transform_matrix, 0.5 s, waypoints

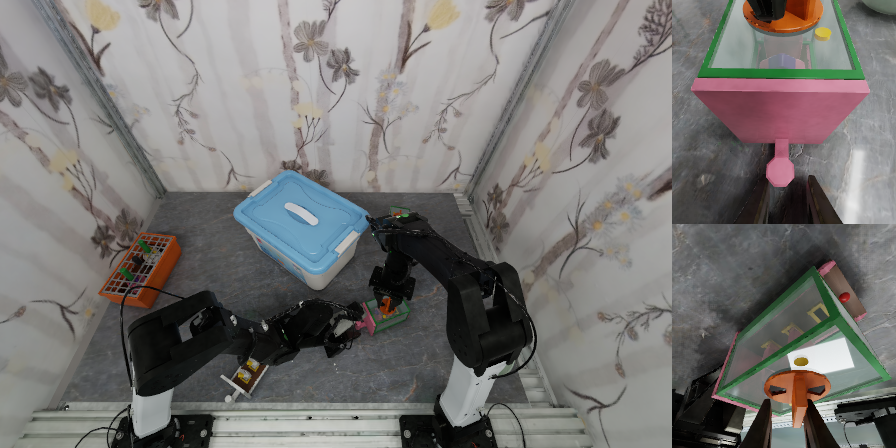R 261 -190 93, -27 10 -96, -37 -93 1, 23. L 227 -113 13, 28 -76 -58, -93 -36 2, 28. Camera -57 -60 803, 63 -1 -77, 0 -100 1
right matrix: 0.889 -0.367 -0.273 0.261 -0.353 -0.930 0.101 -0.190 -0.291 0.006 -0.957 0.093; gripper: 0.023
left matrix: 0.222 -0.933 0.284 0.227 -0.541 -0.360 -0.760 -0.113 0.811 0.015 -0.585 0.013; gripper: 0.028

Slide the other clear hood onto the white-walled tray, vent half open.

right matrix: 0.923 -0.348 -0.162 0.307 -0.339 -0.937 0.081 -0.198 -0.180 -0.020 -0.983 0.140; gripper: 0.024
left matrix: 0.291 -0.908 0.302 0.206 -0.517 -0.414 -0.749 -0.088 0.805 0.061 -0.590 0.092
